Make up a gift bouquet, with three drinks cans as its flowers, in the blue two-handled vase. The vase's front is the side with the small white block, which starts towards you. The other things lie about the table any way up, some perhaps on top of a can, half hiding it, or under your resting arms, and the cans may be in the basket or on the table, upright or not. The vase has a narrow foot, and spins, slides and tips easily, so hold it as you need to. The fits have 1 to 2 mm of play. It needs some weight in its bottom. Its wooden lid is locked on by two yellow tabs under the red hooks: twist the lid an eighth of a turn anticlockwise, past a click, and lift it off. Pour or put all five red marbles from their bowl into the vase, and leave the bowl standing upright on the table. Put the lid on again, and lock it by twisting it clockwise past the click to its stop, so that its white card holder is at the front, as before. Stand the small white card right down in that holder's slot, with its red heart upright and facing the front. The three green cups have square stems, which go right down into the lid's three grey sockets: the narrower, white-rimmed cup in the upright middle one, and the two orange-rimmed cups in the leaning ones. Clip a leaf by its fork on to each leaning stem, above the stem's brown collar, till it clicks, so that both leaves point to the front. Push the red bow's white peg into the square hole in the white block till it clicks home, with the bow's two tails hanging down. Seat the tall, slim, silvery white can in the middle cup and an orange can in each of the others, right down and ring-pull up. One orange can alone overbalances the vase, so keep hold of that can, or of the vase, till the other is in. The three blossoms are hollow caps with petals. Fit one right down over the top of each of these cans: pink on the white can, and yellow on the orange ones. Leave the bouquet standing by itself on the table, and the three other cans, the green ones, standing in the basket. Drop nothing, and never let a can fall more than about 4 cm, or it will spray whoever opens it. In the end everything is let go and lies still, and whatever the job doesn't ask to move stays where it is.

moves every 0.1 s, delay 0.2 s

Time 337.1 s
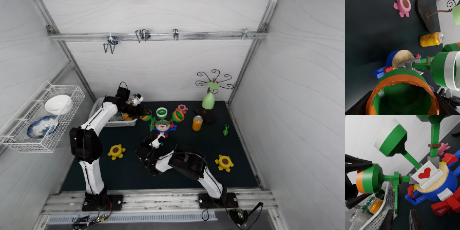C549 R470680374510502599566575492021 L458671398569569523573437472075

R543467501494512480500 L499502499
R552465501493513477500 L499502499
R561464503491515473500 L499502499
R565465503489515471500 L499502499
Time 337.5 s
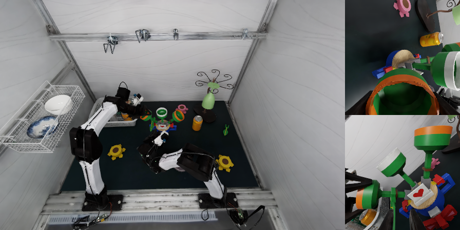C549 R480672374520504598574565482021 L458671398569569523573437472075

R568469504487514468506 L500501499
R570474503484513465506 L499501499
R572481504480511463507 L499501499
R571484505477509463505 L499502499
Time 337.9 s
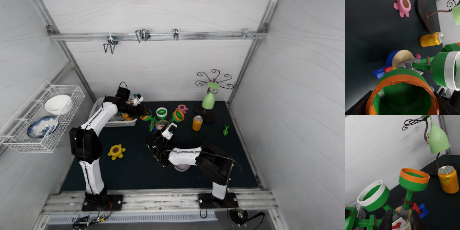C549 R499662377536505593584542466026 L458671398569569523573437472075

R572491505472506463508 L500502499
R571498505467503463506 L500502499
R571510504460499465508 L499502499
R571519503455496468506 L499502499
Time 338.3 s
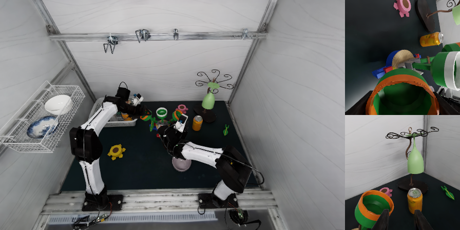C549 R522657381549511586587504450035 L458671398569569523573437472075

R570529499450492475510 L500501498
R567533496446489481507 L499502499
R560537490445486493510 L499501499
R554538485445485503507 L499501499
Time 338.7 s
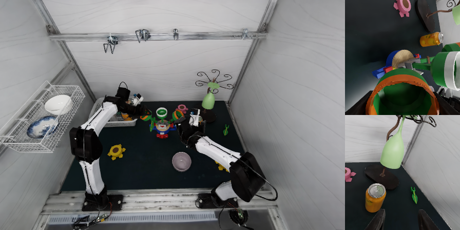C549 R548666383557534575581458458047 L458671398569569523573437472075

R545540481448485516500 L499502499
R537540480451486525500 L499502499
R530541488459489535500 L499502499
R524541494465493542500 L500502499
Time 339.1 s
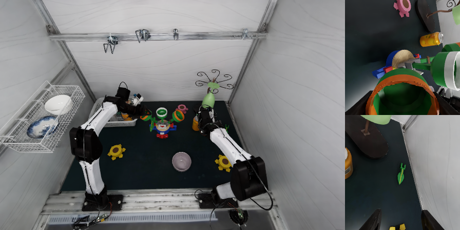C549 R570677381549571550586451485053 L458671398569569523573437472075

R523535507477499543500 L500502499
R522527519486505541500 L499502499
R522521531495508532500 L499501499
R523518538500511525500 L499501499
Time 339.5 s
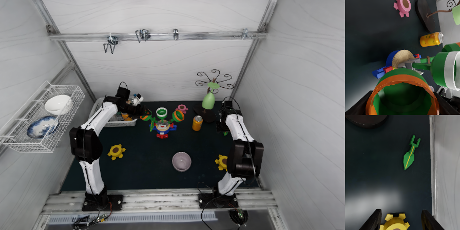C549 R584690383519596522598483488053 L458671398569569523573437472075

R522515540504512515500 L500502499
R522514541506514509500 L499501499
R520512540507514503500 L499501499
R520510542508514500500 L499502499
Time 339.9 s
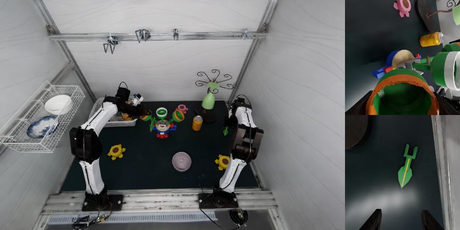C549 R594699396505598519597500475053 L458671398569569523573437472075

R517507537508512498500 L500501499
R515504533507510496500 L500501499
R512500524506508496500 L500501498
R509497519505505497500 L499501499
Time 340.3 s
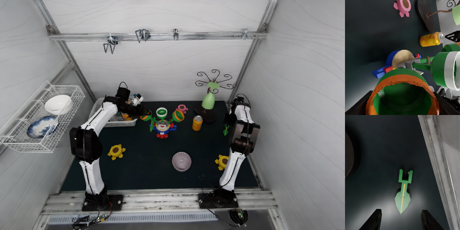C549 R599705407508597522593501464053 L458671398569569523573437472075

R504495512504503498500 L499501499
R502494509504502499500 L499501499
R501493507503501499500 L500501499
R501494506 L499502499
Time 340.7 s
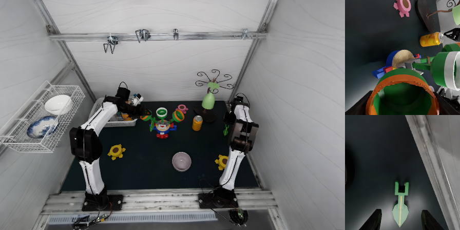C549 R601706410511596524592499461053 L458671398569569523573437472075

R501494506 L500502498
R500494506 L500501499
R501494505 L500501499
R500496503 L499501499
R501498502
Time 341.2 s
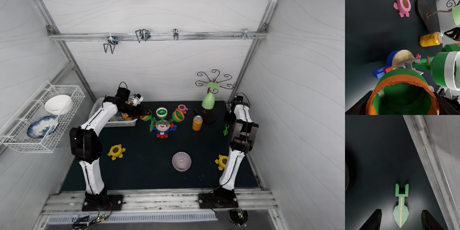C549 R601705411512596526592500460053 L458672398569569523573437472075

hold
hold
hold
hold
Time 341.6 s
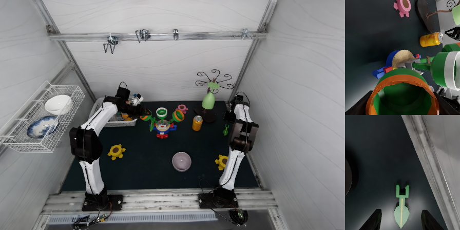C549 R601704412512596526592500460053 L458672398569569523573437472075

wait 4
R503507496499501500500
R507513493498502501500
R509520497
R508527500499502500500
R509533502
R508532502
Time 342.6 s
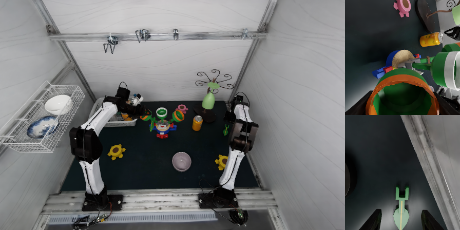C549 R602708412512596526591500460053 L458672398569569523573437472075

R507524501
R507521499499502500500
R506518498
R505517497498501501500
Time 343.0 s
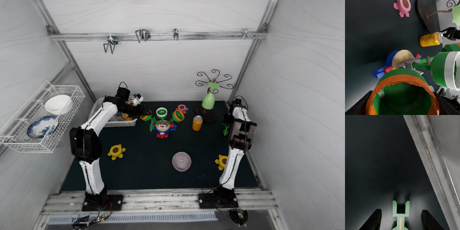C549 R603715414512596526591499459053 L458672398569569523573437472075

R505515496
R505513496
R505508497
R504505497
